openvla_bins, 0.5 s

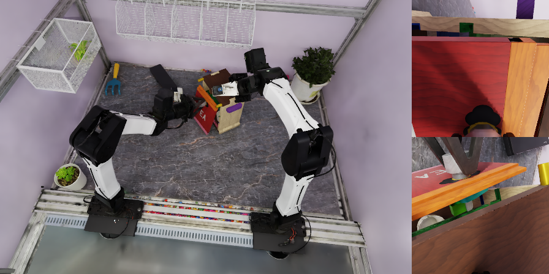R 86 -176 871, -49 0 87, -16 -98 -8, 0. L -20 -139 929, 80 -32 51, 24 -60 -76, 28. Camera 888, 2 -50 -87

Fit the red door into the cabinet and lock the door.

128 128 128 127 128 128 0 125 125 128 129 124 124 0
